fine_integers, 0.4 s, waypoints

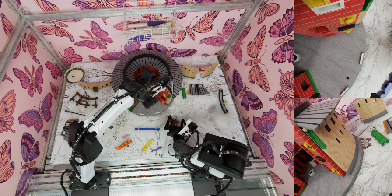R 260 -158 105, 99 -7 -14, -13 -82 -56, 88. L 359 -29 168, 23 -34 -91, -88 -48 -4, 49. Camera 25 7 869, 44 -2 -90, -6 -100 -1
26033,-15767,10545,-20238,6972,-18011,8794,35947,-2942,16782,24932,-14966,5651,4881

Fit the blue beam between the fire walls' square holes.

26120,-16392,10723,-20214,6687,-17993,8776,32499,111,13562,23069,-17858,4918,3772
